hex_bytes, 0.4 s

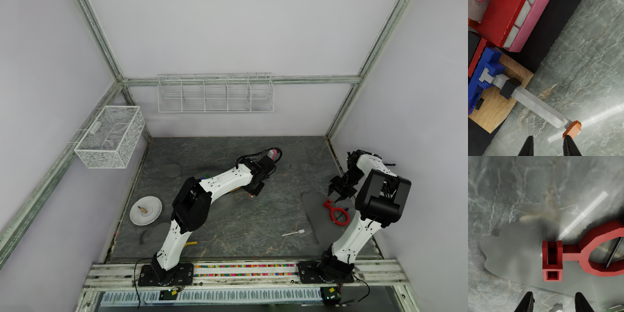R 468 798 411, -21 97 -15, 60 0 -80, 35. L 78 774 448, -1 94 33, 83 19 -53, 26. Camera 871, 1 77 64, 100 -1 0

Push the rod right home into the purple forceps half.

8008008008008008009F97C68527AF6CD6BFAFEBA7
